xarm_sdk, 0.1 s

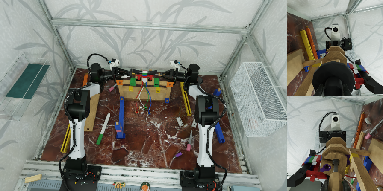R 542 -99 196, 8 100 2, 17 1 -99, 17. L 541 113 196, 22 -97 2, -18 -2 98, 22. Camera -155 -23 967, 57 3 -82, 6 -100 0
right.set_servo_cartesian([542.0, -98.7, 195.5, -88.8, -9.5, -4.6])
right.set_gripper_position(158)
left.set_servo_cartesian([540.6, 113.2, 195.9, 88.6, -10.4, 13.2])
left.set_gripper_position(207)

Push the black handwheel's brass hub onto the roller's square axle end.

right.set_gripper_position(0)
left.set_servo_cartesian([540.9, 110.8, 195.8, 88.5, -10.8, 12.9])
left.set_gripper_position(0)
